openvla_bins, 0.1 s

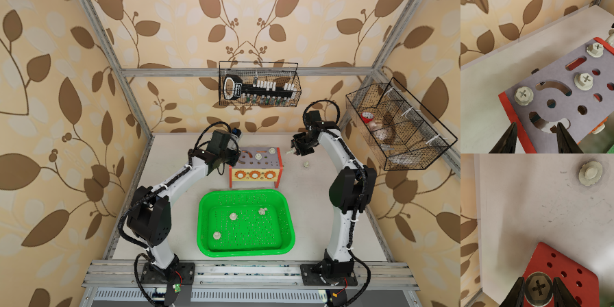R 314 -18 942, -17 30 94, 32 92 -24, 30. L 22 -4 861, 45 -10 89, 82 44 -36, 43. Camera 875, -1 -63 -77

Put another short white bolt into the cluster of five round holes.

123 125 119 135 123 116 0 126 138 122 125 128 135 116
